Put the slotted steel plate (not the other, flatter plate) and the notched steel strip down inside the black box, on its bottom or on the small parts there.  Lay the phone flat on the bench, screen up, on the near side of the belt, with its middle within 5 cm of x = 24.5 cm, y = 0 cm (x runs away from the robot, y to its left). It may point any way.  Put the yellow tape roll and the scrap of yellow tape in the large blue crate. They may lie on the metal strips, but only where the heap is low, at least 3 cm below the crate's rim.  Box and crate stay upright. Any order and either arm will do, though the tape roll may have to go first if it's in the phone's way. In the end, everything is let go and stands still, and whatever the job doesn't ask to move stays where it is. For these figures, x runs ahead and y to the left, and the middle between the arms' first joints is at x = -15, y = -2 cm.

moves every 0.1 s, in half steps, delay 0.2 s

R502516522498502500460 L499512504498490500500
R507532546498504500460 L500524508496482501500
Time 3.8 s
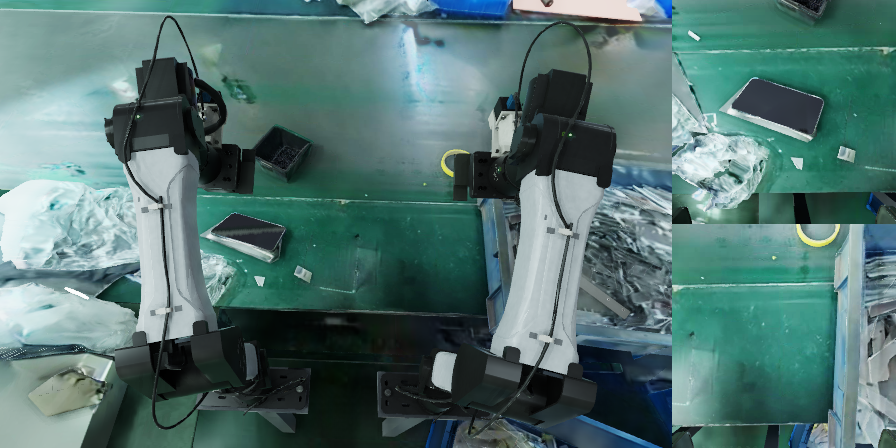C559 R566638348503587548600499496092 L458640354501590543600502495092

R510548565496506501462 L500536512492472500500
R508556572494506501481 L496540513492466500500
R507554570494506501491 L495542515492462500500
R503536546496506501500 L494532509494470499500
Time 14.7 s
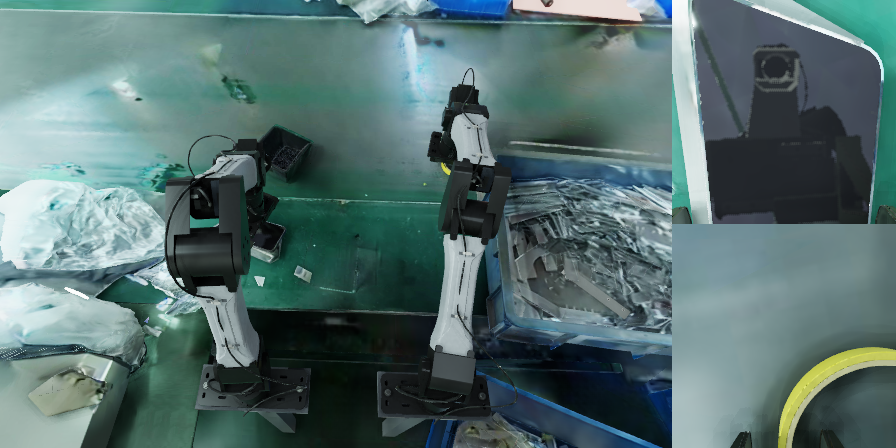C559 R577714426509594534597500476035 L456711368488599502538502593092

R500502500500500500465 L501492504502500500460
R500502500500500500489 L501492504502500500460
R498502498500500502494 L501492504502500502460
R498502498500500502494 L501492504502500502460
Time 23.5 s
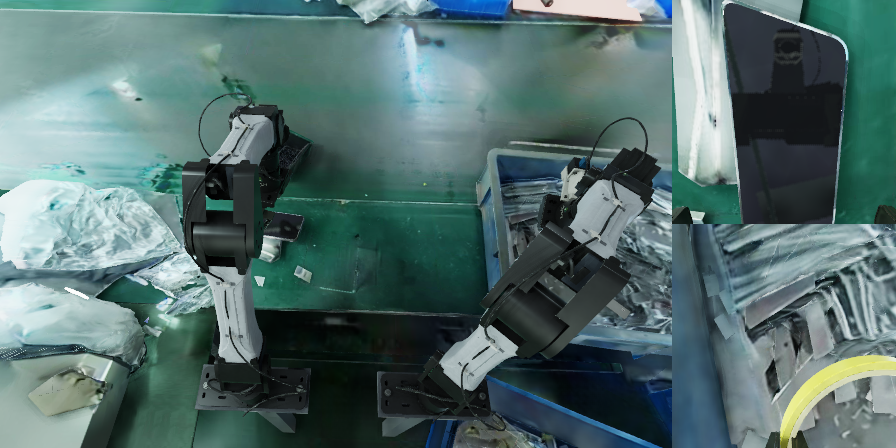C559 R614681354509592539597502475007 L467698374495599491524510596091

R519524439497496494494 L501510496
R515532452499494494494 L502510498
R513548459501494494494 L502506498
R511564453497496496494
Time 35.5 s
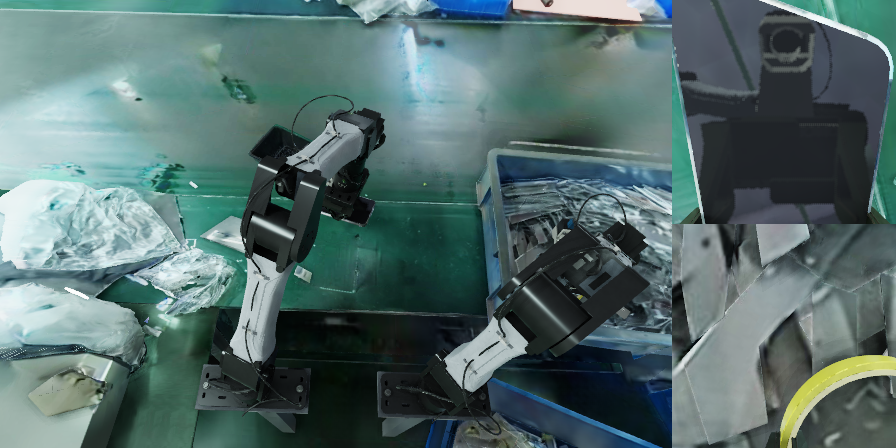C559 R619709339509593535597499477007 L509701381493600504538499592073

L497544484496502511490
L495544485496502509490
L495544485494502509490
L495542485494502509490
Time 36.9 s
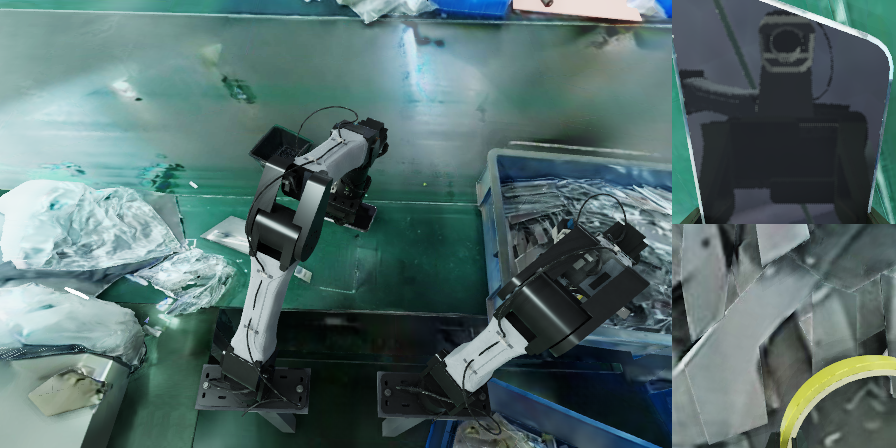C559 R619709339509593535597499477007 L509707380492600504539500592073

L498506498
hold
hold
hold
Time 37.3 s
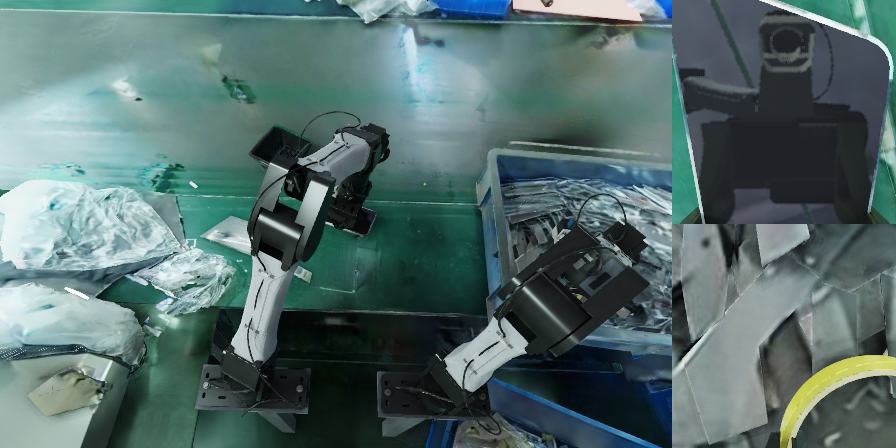C559 R619709339509593535597499477007 L509709379489599503540501592073

L500514500
L500524500
L497530496
L497530494
R500506500 L497522496
R500512500 L500516498
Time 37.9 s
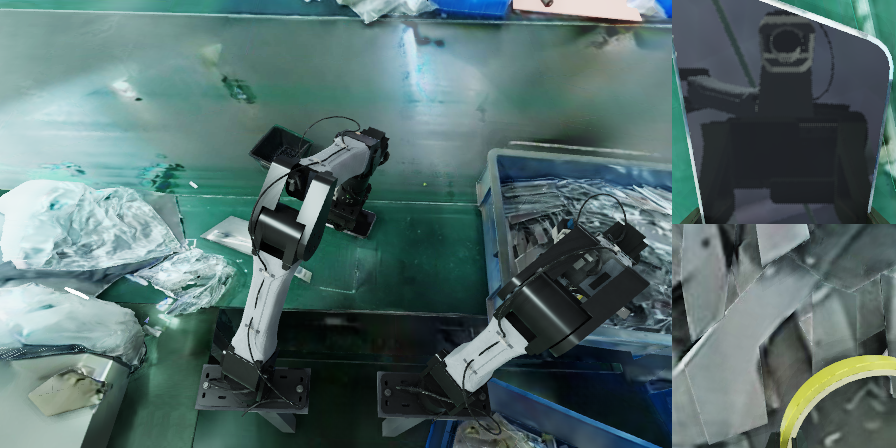C559 R619709339509593535597499477007 L509713379490599503540501592073

R498512500500500500514 L500508498498498500514
R498512498500500500512 L500504498498498500512
R495512497500500502508 L500502498498500500510
R495514497
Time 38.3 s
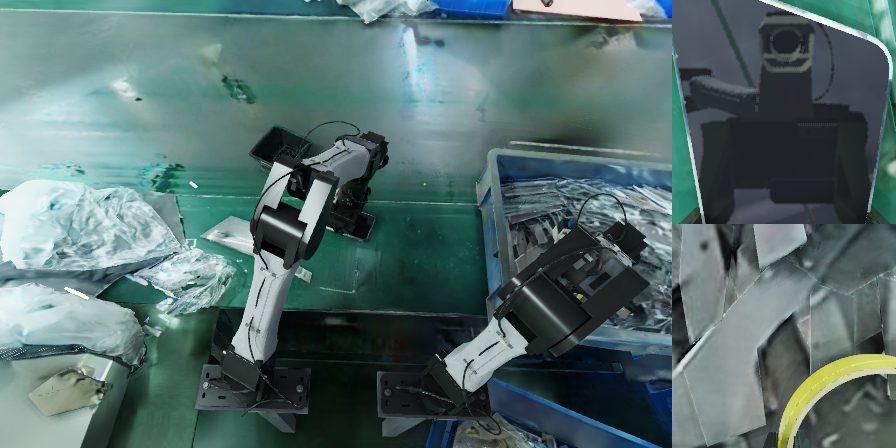C559 R619709340510593536597499477013 L509715379489599503539501592078

R495514497
R495514497
R498486500 L503476504
R503458504 L506448509
R505412505 L500416500504500499500
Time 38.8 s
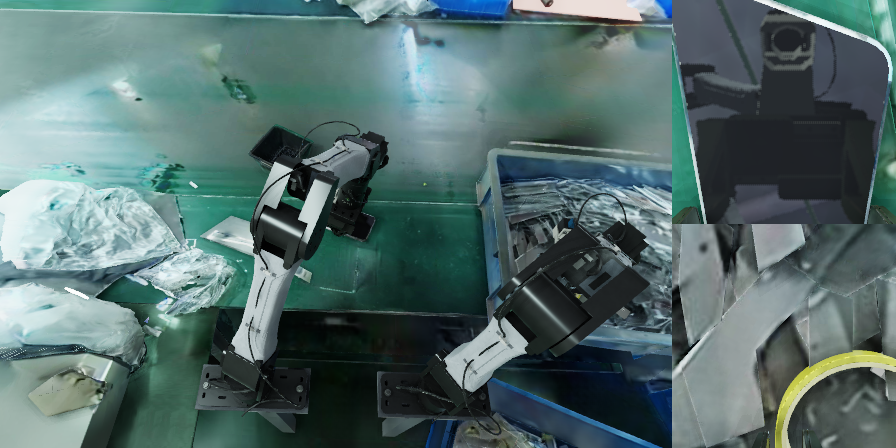C559 R619709340510593536597499477018 L509715379489599503539502592084

R512372510503500495500 L491396485506500501500
R514370512507500493500 L478408457509500502500
R514386512507500493500 L475412454516502499500
R505408507 L468430439514502501500
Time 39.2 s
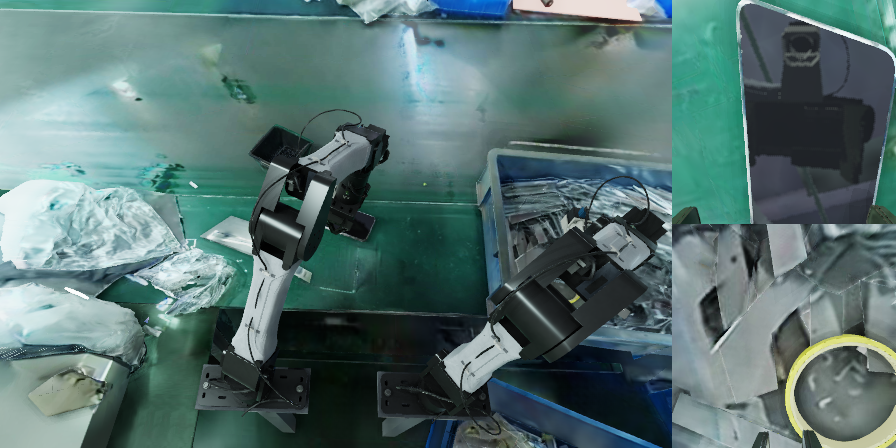C559 R619692340508594534597501477018 L507705375485599498539508592084

R503440504 L475456454511500502500
R495442515 L473468452509500502461
R484438523502498498500 L467474443509500504461
R477426531 L460470430509500504481
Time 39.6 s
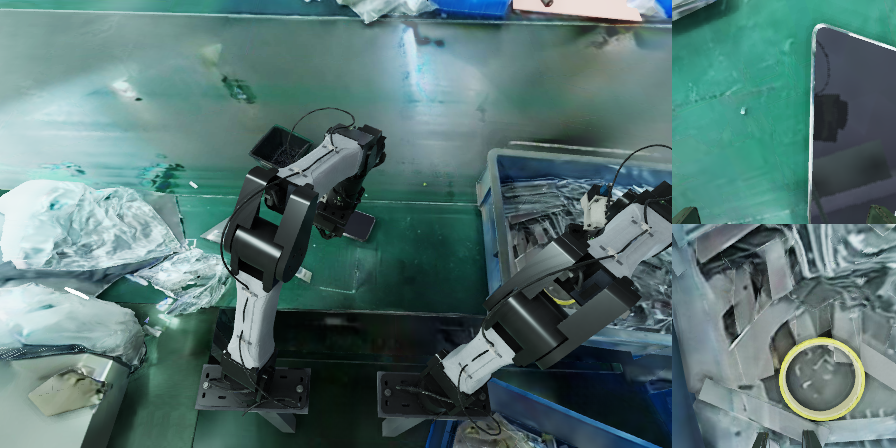C559 R620681340508593535597500477018 L502698367483599502540505591074

R481440530 L472468450511500502500
R471456540500498498500 L470474451511500502500
R456470549 L465486444509500504500
R445474563494498499500 L456490429509500506500
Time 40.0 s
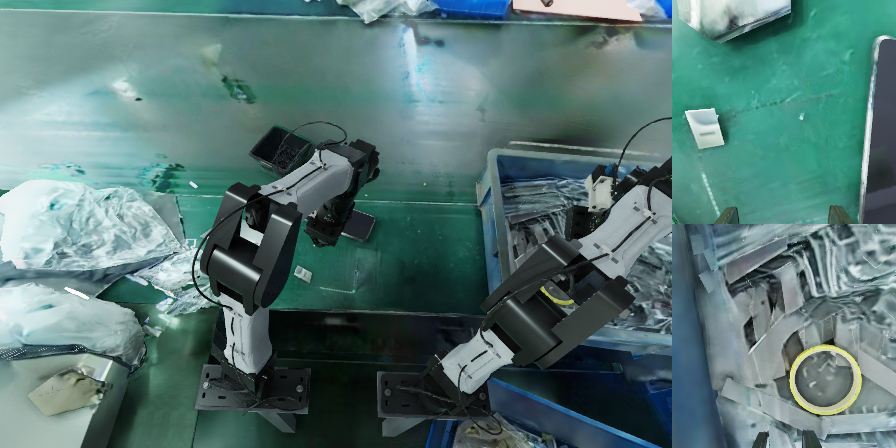C559 R617671344508593536598500478018 L497696356480598504541505591045

R460486546 L471486453511500502500
R464498546494502501500 L476500470510500500500
R458510549492504501500 L478518480508500500500
R444514561491500504500 L472530471
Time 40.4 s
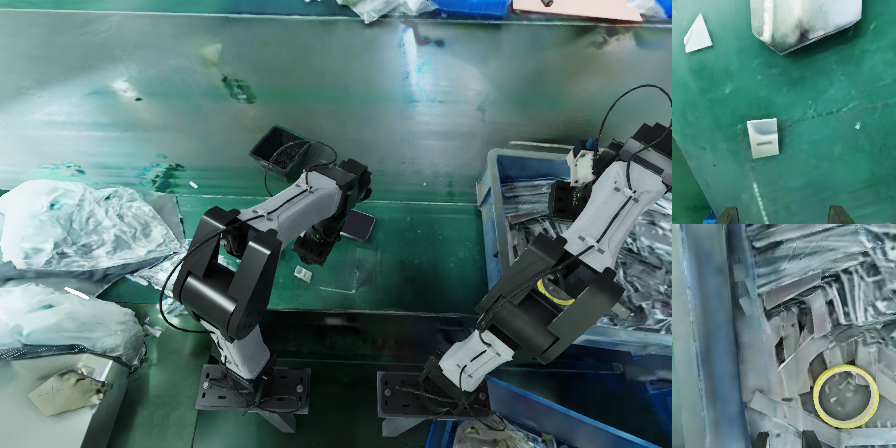C559 R609665353508593537598499481018 L491695347478597507541503591045

R460516546491502504500 L480518479
R464518546490504502512 L486512490
R459518551490504502512 L492512501506500499500
R445518565490502502506 L490516502
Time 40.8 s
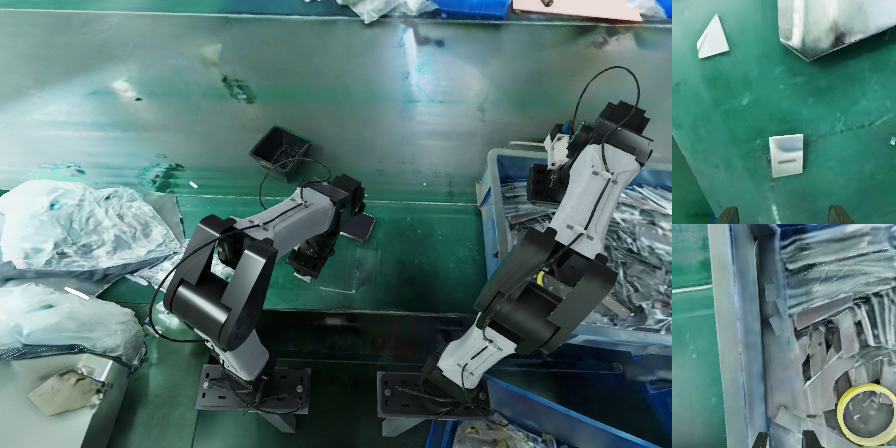C559 R602665361507593536599499484020 L488701343476597507541504591045

R458520549492502501500 L490512500
R462520546492504500500 L492506500
R459518551492504500500 L492500500
R445518565492500500500 L492498500
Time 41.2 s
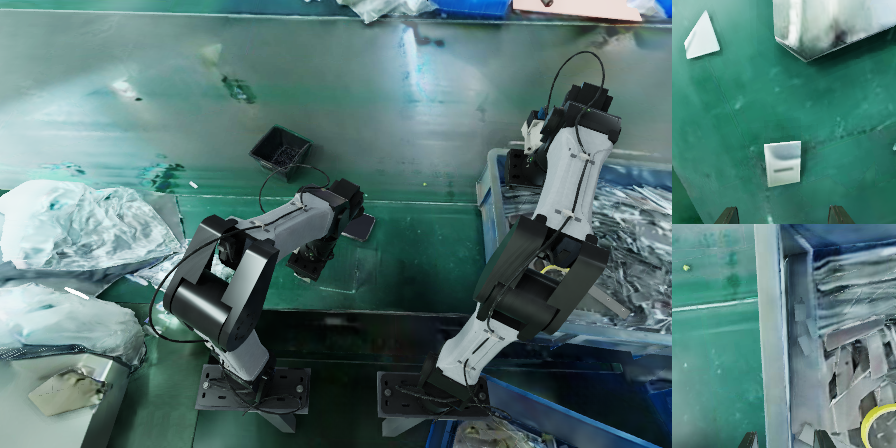C559 R594665369505594535599500486029 L488703343476597508541502591045

R458522549490502500500 L492498500
R460524546490502500500 L492500501
R459522553490502500500 L492500501
R445520565492500500500 L492498500
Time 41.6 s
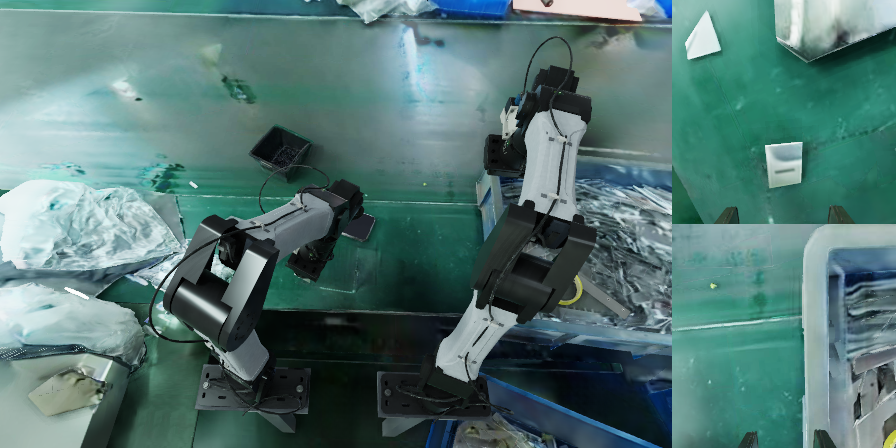C559 R586665378504594534599500487029 L487703343476597508541502591045

R456524549492502500500 L492498500
R458528547491502498500 L492500500
R457532551491502498500 L492498500
R447536563491500498500 L492498500
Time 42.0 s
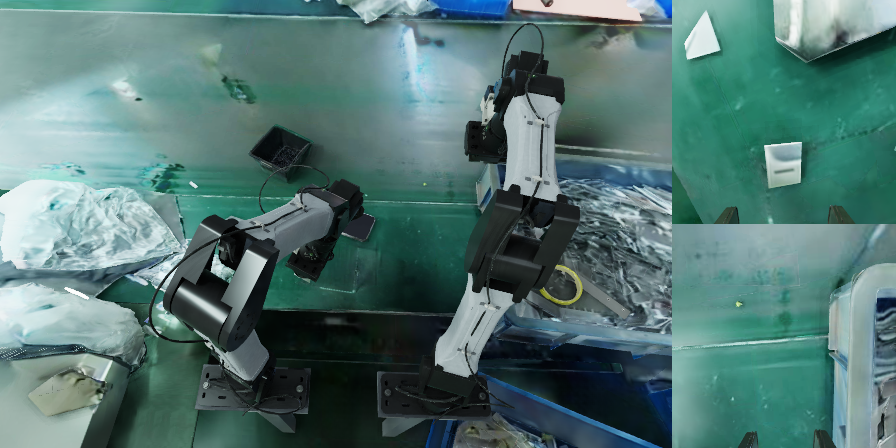C559 R578666387503594533599501489029 L488703343476597508541502591045

R456538545489500498500 L492498500
R461550542489502498500 L492498500
R464558546489502496500 L492498500
R457568555489500496500 L494498501
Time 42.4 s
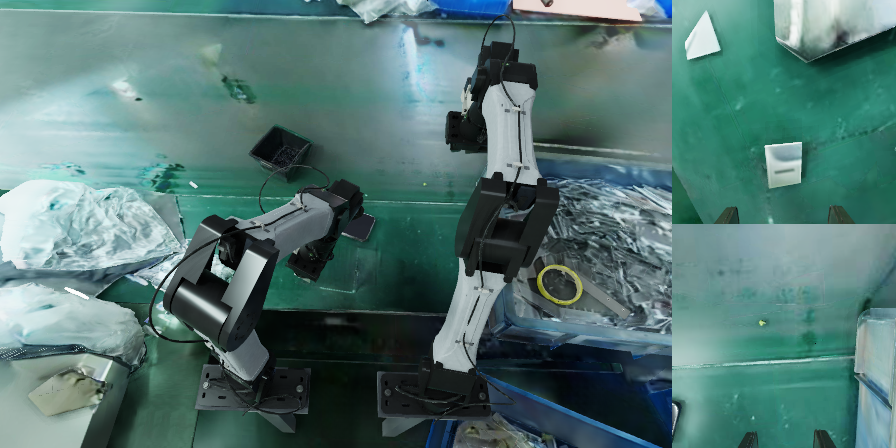C559 R571668395502595531600501491029 L487703343476597508541502591045

R464562537487500496500 L498496502
R478574523487502498500 L500496502
R491584516489502496500 L500496502
R493598516489502496500 L500496502
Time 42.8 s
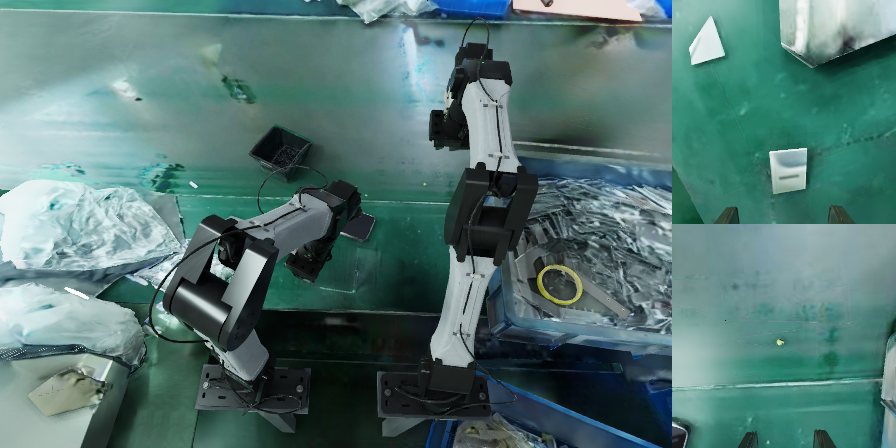C559 R565676403501596528600501492029 L486704343476597508541503591045

R490598502483502497500 L500494502
R489602496481500497500 L500494502
R491590498485500497500 L500496502
R491586496487500496500 L500496502
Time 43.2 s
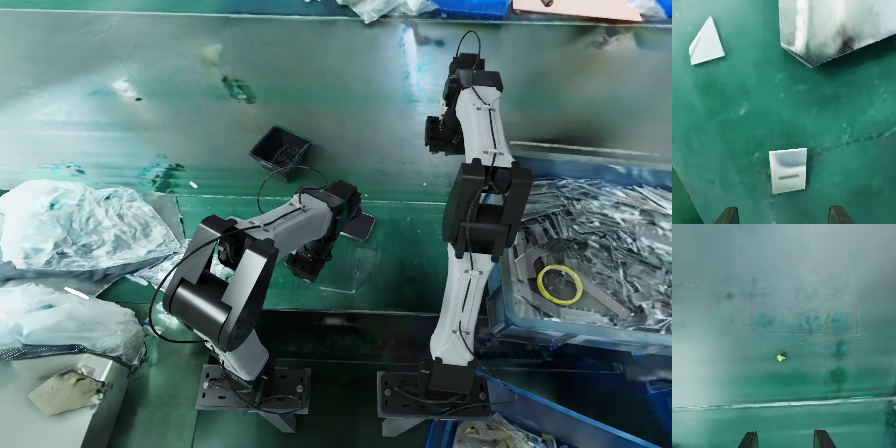C559 R565684406502596528600501491029 L487704343476597508541503591045

R490584492485500497500
R492580489485500497500
R490572492485500497500
R492566491487500496500
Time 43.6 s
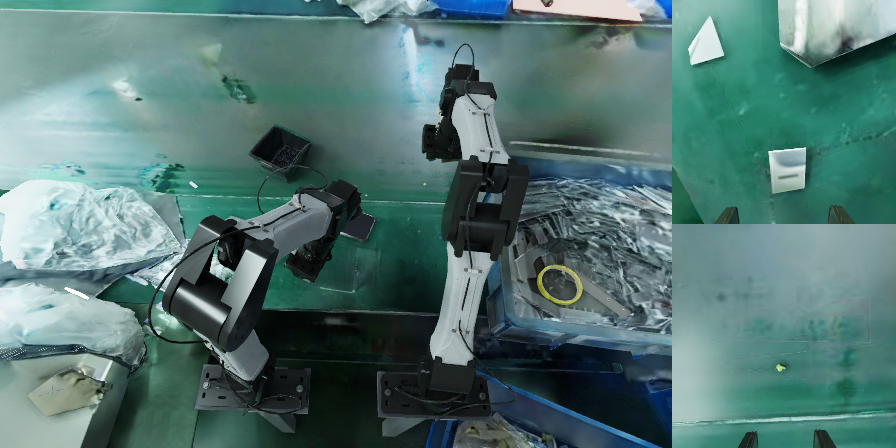C559 R565691407502596527600501491029 L487704343476597508541503591045

R492564491487500496500
R492564491487500496500
R492566489487500496500
R490564490487500496500
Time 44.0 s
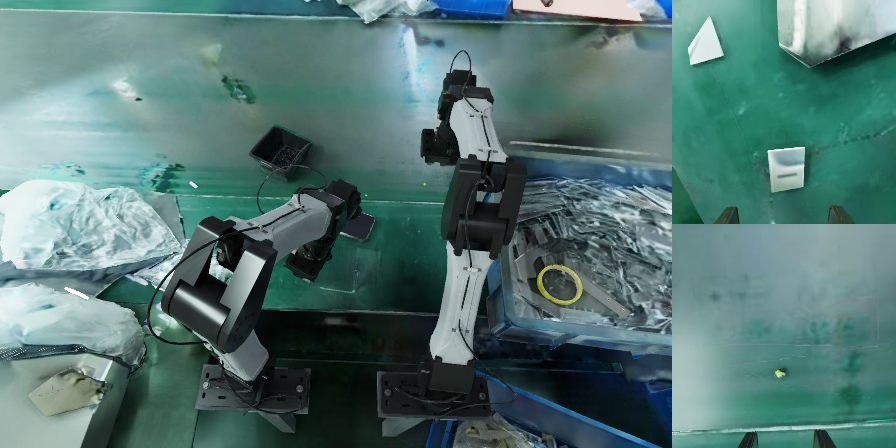C559 R565693407501596526600501491029 L487703343476597509541502591045

R491556487487500496500
R492550489487500496500
R492548489489500496500
R490546490489500496500
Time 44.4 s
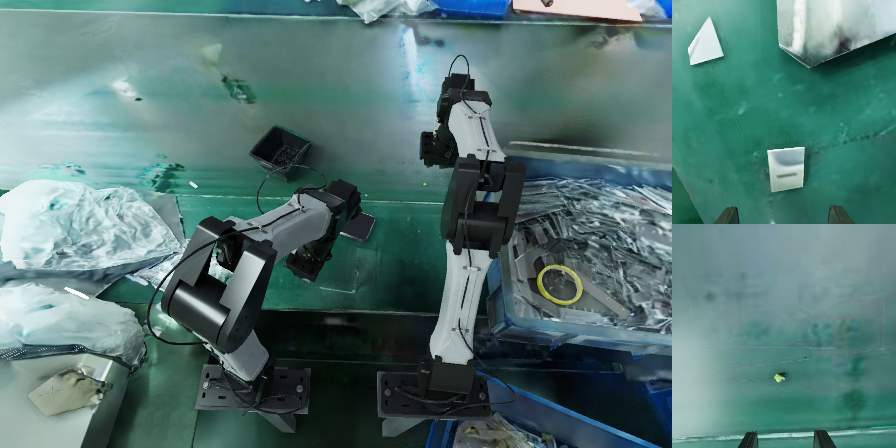C559 R565696407502597526600501491029 L487703343476597509541502591045

R490546490489500496500
R492544489489500498500
R492546489489500498500
R492546489489500498500
R492544489489500498500
R491544487489500498500
R491544487489500498500
R491544487489500498500
R492542489489500498500
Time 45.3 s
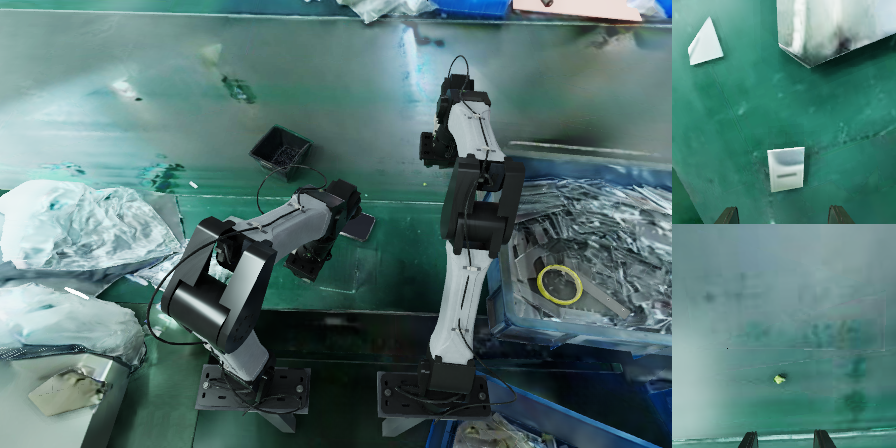C559 R565696407502597525600501491029 L487703343476597509541502591045

R492540489489500498500
R492536491489500498500
R492532491491500498500
R493530493491500498500
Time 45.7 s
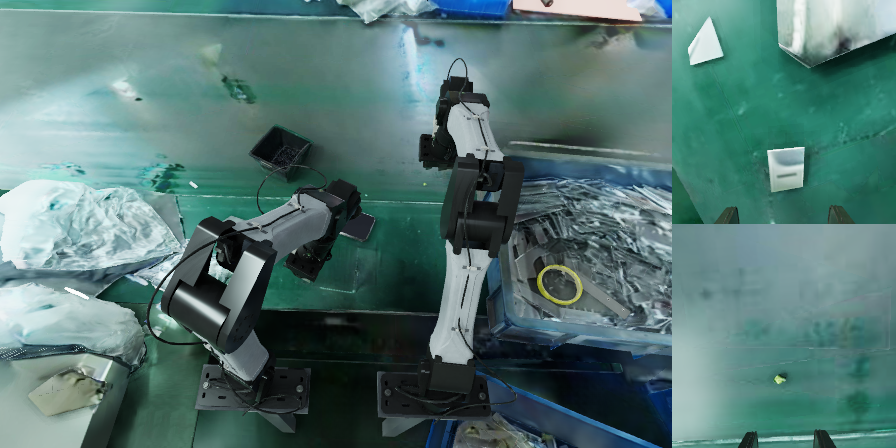C559 R565698407502597524600501491029 L487703343476597509541502591045

R494528491491500498500
R495528493493500497500
R495528493493498497500
R494528491493500497500
R495526493493500497500
R495524493493500497500
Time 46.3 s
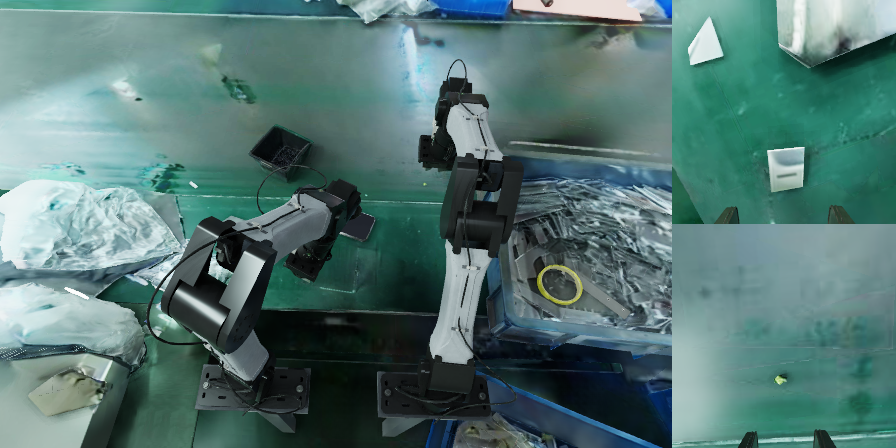C559 R565698407501597524600501491029 L487703343476597509541502591045

R495522493493498497500
R495524493493498497500
R493528493493500497500 L500506500
R493534493493498497500 L500512500
R491538494493498497500 L498516498498502500500
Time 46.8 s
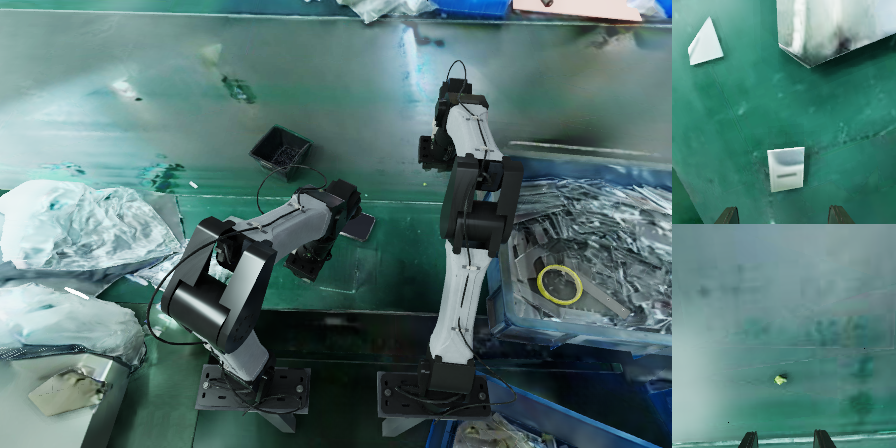C559 R565699406501597524600501490029 L487703343477597509541501591045

R490542492493500497500 L495520495
R490544492491500498500 L495522495496504503500
R492544489491500498500 L495524493494504503500
R493544493493500497500 L492526491494502503500
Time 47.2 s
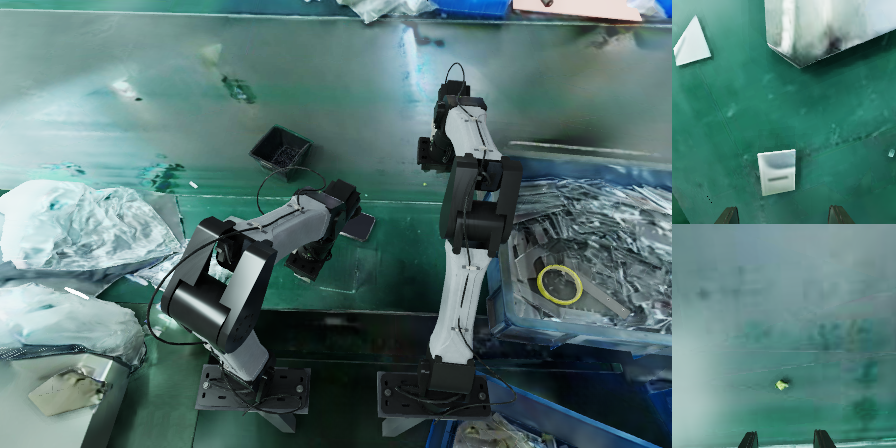C559 R564700407501597524600501491029 L487704344478597511542499591045

R493546493491500498500 L493528493494502503500
R492544491491500496500 L492528491493502503500
R493546493491500496500 L492530491493502503500
R495546493493500497500 L492532489493500503500
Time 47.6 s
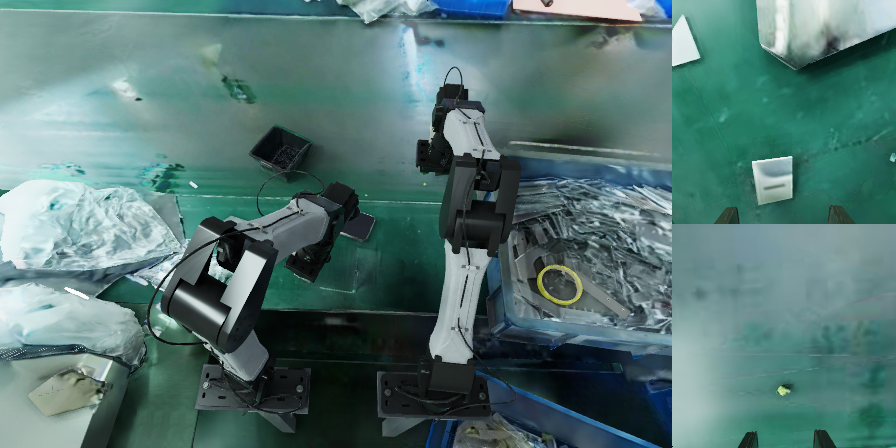C559 R564703407501597524600501491029 L487706345479597513543498590045

R494546491493500497500 L492532489491500506500
R496548489491500498500 L493532487491500506500
R496548489491500498500 L494532489493500503500
R496546491491500498500 L494530489493500503500
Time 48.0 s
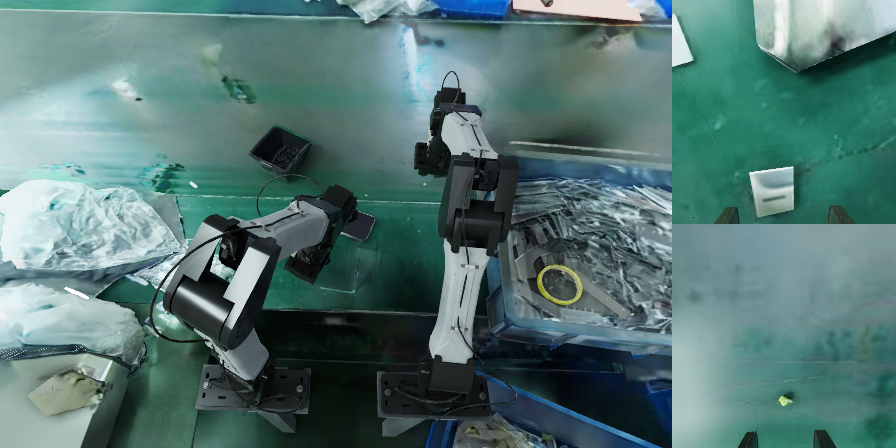C559 R564705407502597525600501491029 L486709345478597513543498590045

R496548489491500498500 L494530489493500503500
R496548489491500498500 L494532489491500504500
R496546489491500498500 L493532487491500504500
R496548489491500498500 L495532487493500503500
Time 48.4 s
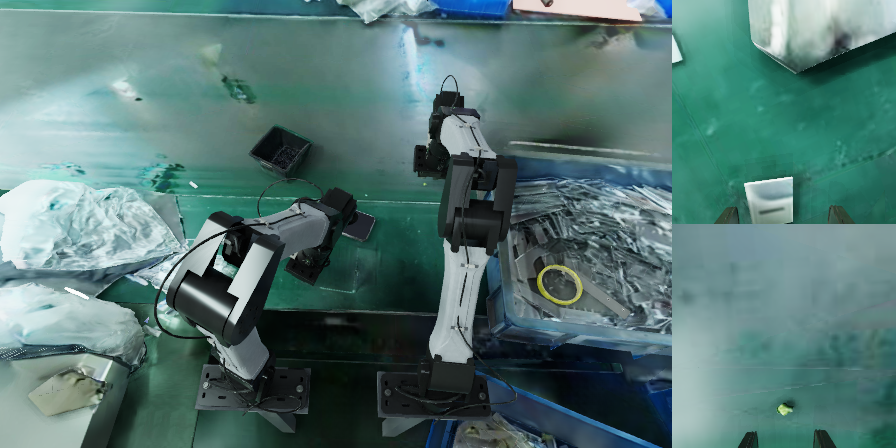C559 R564708407502597525600501491029 L486711345479597513543498590045

R496548489491500498500 L495532487493500503500
R495548487491500498500 L495532487491500504500
R495542487491500498500 L495526487491500504500
R495536487491500498500 L495520487493500503500
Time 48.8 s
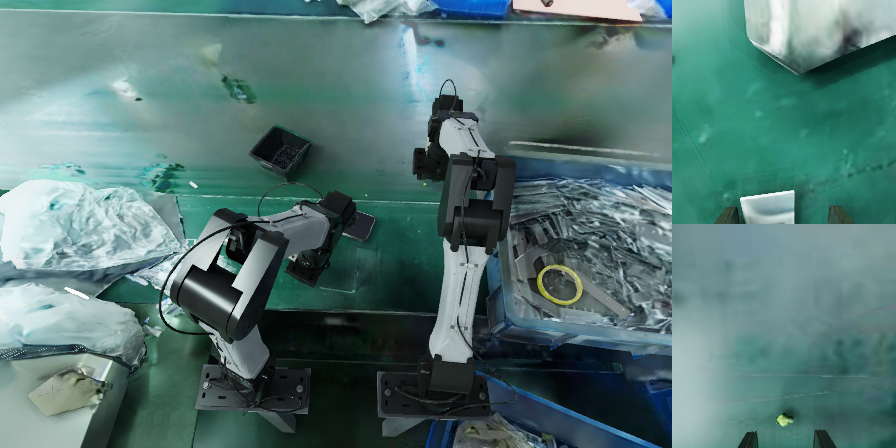C559 R564710408502597525600501491029 L486714345478597513543498590045

R500500500500500500500 L500500500500500500500
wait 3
R500508498
R500514498498500498500
R499516496
R499522492
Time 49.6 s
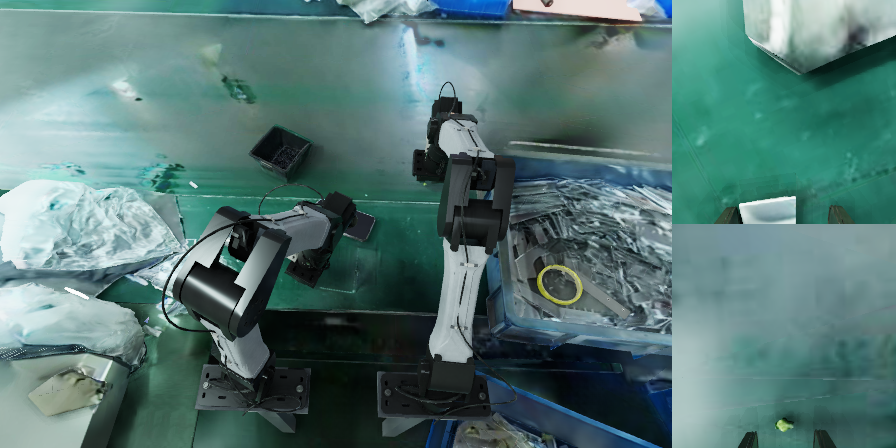C559 R564711408502597525600501491029 L486714345478597512543498590045

R497528493494500499500
R496532491492500500500
R496536489491500498500
R496542489489500498500
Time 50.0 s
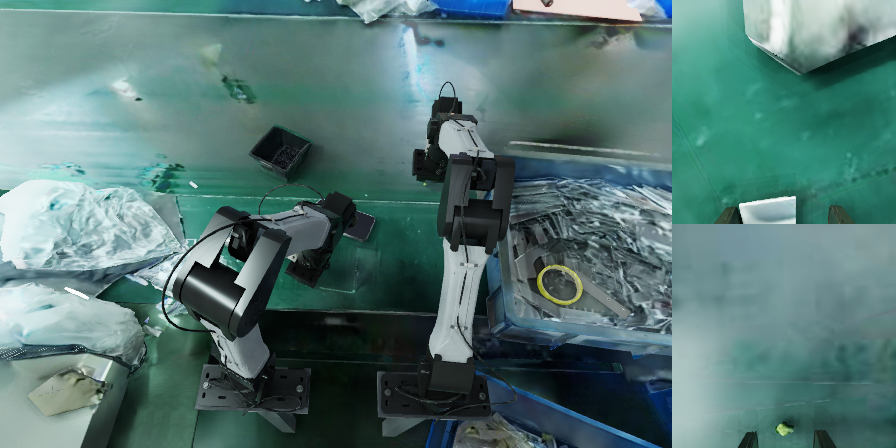C559 R564711408502597525600501491029 L486714345478597512543498590045

R496542489489500498500
R494542489489500498500
R494540489491498498500
R494536491491498498500
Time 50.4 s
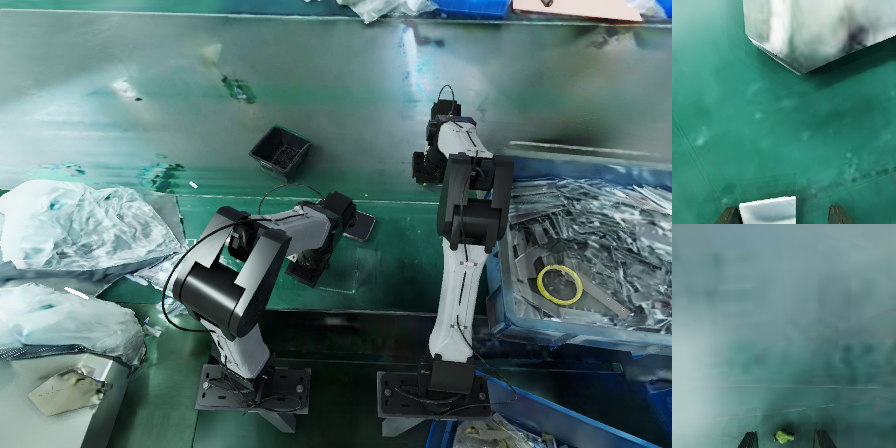C559 R564714407502597523600500491029 L486714345478597512543498590045

R494536491491498498500
R500500500500500500500
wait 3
R500502500500500500471 L500500500500500500460
R500502500500500500471 L500500500500500500460
R500502500500500500491 L500500500500500500478
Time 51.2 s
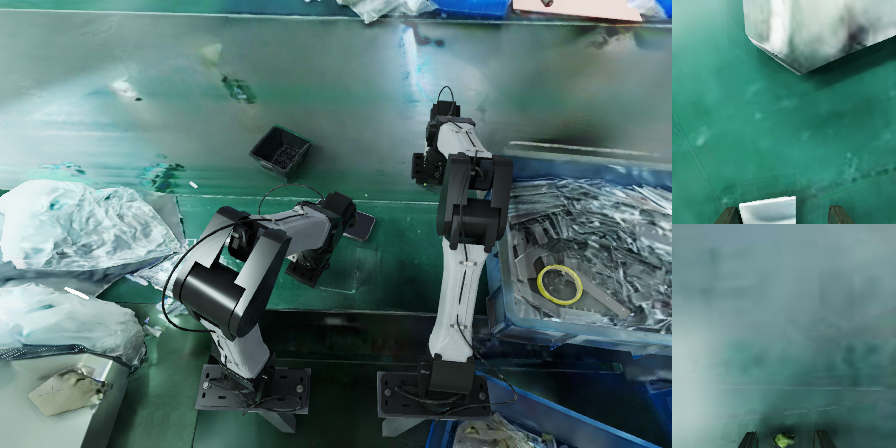C559 R564714407502597523600500491010 L486714345478597512543498590023

R500502500500500500492 L500500500500500500479
R500502500500500500492 L500500500500500500479
R500502500500500500492
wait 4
R499474496 L505474507
R501444496502500500492 L510450512
R499398496 L506426554507502503490
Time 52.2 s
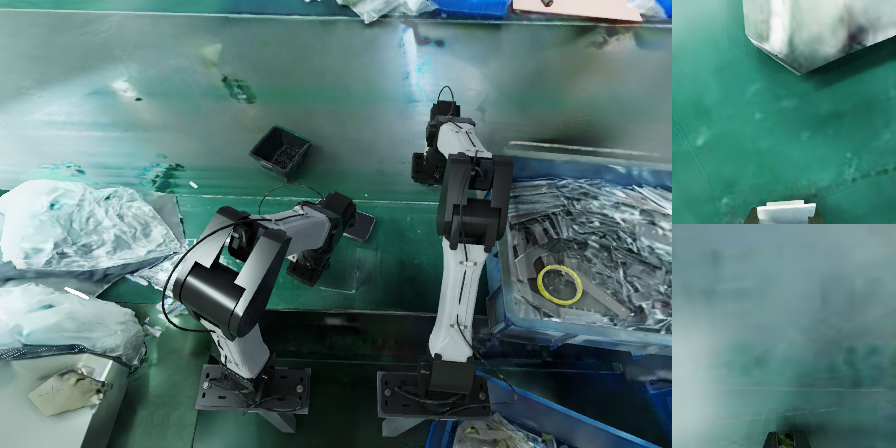C559 R564714407502597523600501491009 L486714345478597512543499590022

R501352504512500498492 L501412593514502501490
R502360520520500498492 L498436576513502502490
R502362522524500497492 L490462565507504507490
R502380510516500497492 L484480556502506510490
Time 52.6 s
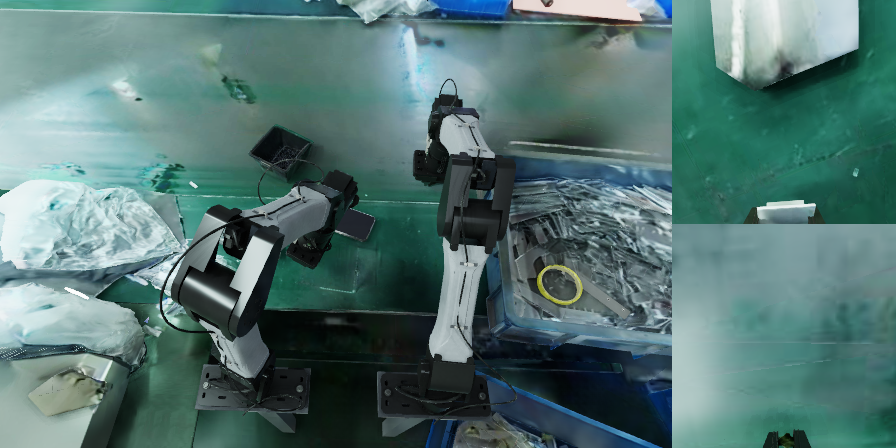C559 R563703405501598520600501491009 L486702355478596517542494590022

R500386502510500498492 L481476573504504509490
R501402508512500498492 L485480560503504507490
R512400498514496497492 L485480562503506507490
R523402479510492498492 L482482567502506510490
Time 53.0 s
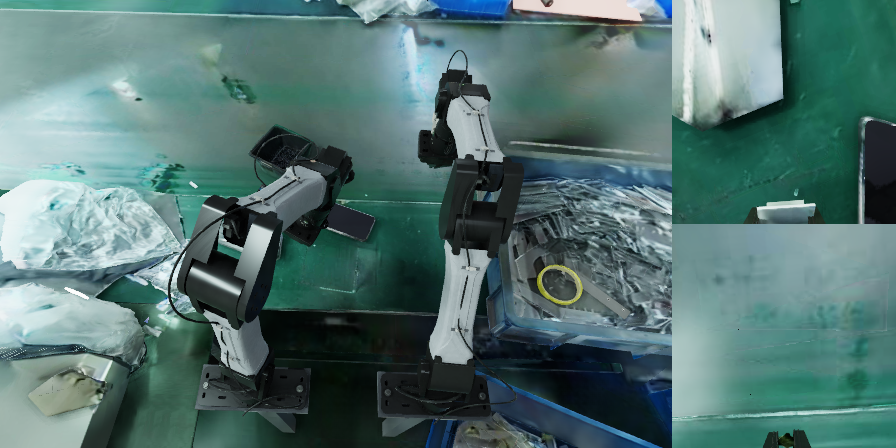C559 R563690405502597523600501491009 L484698365475595520543492590022

R529390470512486498492 L478478579504506509490
R530400484516488497492 L485486558501506508490
R541416472514484497492 L484486556501506508490
R547434457508478499492 L483484562502506510490
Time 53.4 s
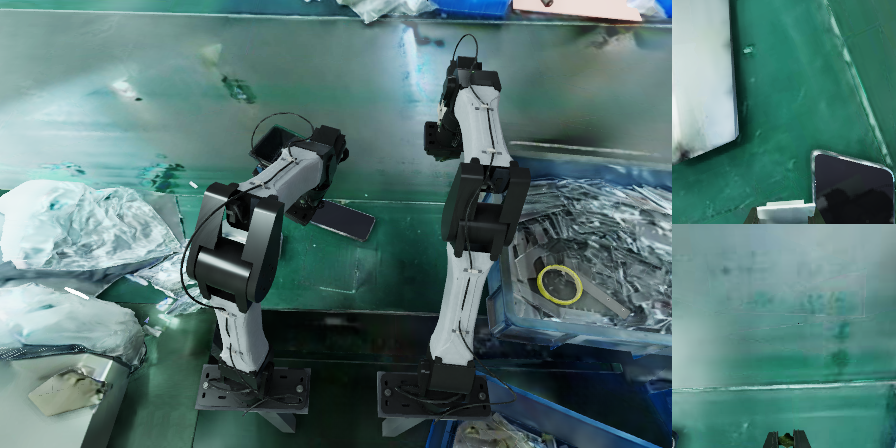C559 R566680401502597524600499494009 L481695375472593523545491589022

R555446437502472500492 L480480577504504509490
R543460447500476500492 L482488556501504508490
R541472445500474500492 L482488556501504508490
R539482440498470500492 L481486563502506510490
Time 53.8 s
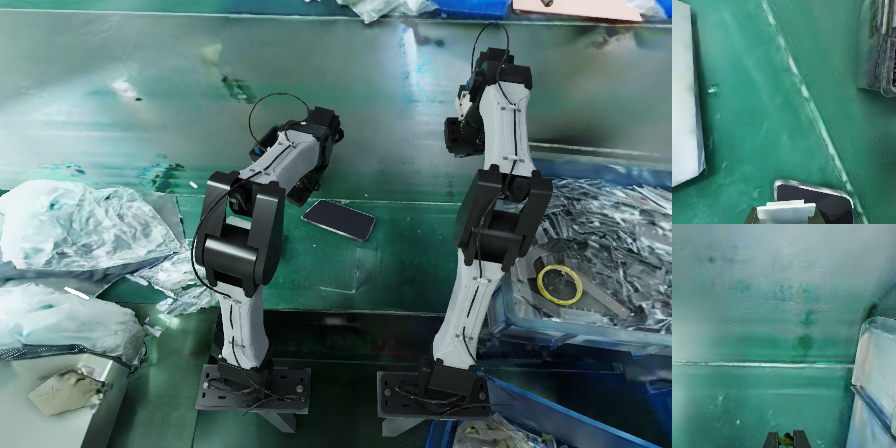C559 R574674396501597526600499500009 L478692384470592526546490588022

R552482429498468500492 L480482577504504509490
R543478445500472500492 L485490558501504508490
R540478444502470500492 L483492558501504508490
R537482440500468500492 L482492565501506508490
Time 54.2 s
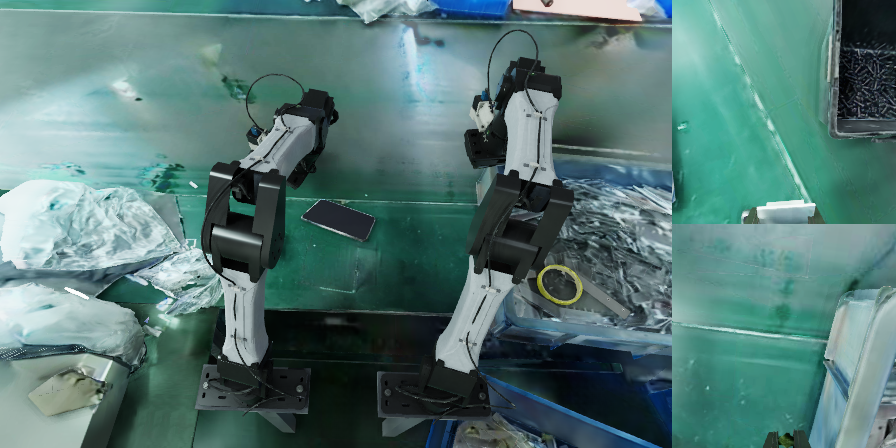C559 R584673386499597523599499512009 L475688396467590529547489587022

R548486430500466500492 L478488577504506509490
R538484444500472500492 L482494556501504508490
R536484442500470500492 L482502556500504508490
R537486440500468500492 L482508565498504509490
